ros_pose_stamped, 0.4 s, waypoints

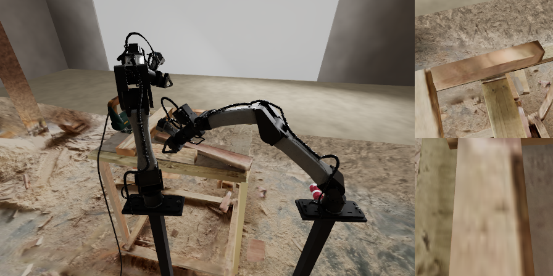R 246 309 787, 15 73 -67, 97 -22 -2, 44. L 479 354 1014, 76 -40 -50, -47 -88 0, 94. Camera -511 97 1292, 86 4 -51, 4 -100 0
right_pose: {position: {x: 0.2456, y: 0.3086, z: 0.7866}, orientation: {x: -0.717, y: -0.566, z: -0.312, w: 0.260}}
right_gripper: {position: 0.0439}
left_pose: {position: {x: 0.4790, y: 0.3537, z: 1.0141}, orientation: {x: 0.842, y: -0.209, z: 0.483, w: 0.119}}
left_gripper: {position: 0.0935}

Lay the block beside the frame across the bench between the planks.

right_pose: {position: {x: 0.2414, y: 0.3202, z: 0.7811}, orientation: {x: -0.700, y: -0.576, z: -0.316, w: 0.280}}
right_gripper: {position: 0.0000}
left_pose: {position: {x: 0.4800, y: 0.3549, z: 1.0093}, orientation: {x: 0.846, y: -0.207, z: 0.477, w: 0.119}}
left_gripper: {position: 0.0940}
